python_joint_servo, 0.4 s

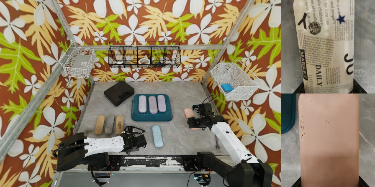R joints 0 61 44 -50 -1 -2, 238 -296 106, 39 3 -92, 6 -100 0, 67. L joints -69 74 33 -44 -16 -72, 112 135 21, 29 0 -96, 5 -100 1, 57. Camera -117 63 864, 64 1 -77, 0 -100 -1
right.servo_j([0.009, 1.061, 0.764, -0.869, -0.017, -0.037])
right.gripper.move(0.067)
left.servo_j([-1.208, 1.291, 0.585, -0.761, -0.277, -1.249])
left.gripper.move(0.057)

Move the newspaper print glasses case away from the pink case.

right.gripper.move(0.051)
left.servo_j([-1.204, 1.283, 0.586, -0.775, -0.288, -1.245])
left.gripper.move(0.055)
